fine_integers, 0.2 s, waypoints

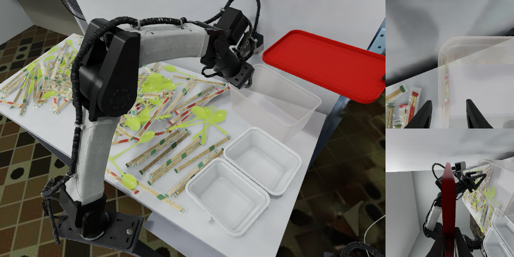R 296 -261 260, 56 83 -6, -6 -3 -100, 12. L 465 0 92, 39 -40 -83, -66 -75 5, 41. Camera -82 -5 583, 57 20 -80, 20 -97 -10
29583,-26084,26042,-15673,5091,-4316,1163,46476,-28,9153,26176,-9607,7584,4113

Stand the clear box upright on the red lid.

29578,-26082,26051,-15673,5088,-4319,0,46685,-180,9119,26177,-9564,7769,4047
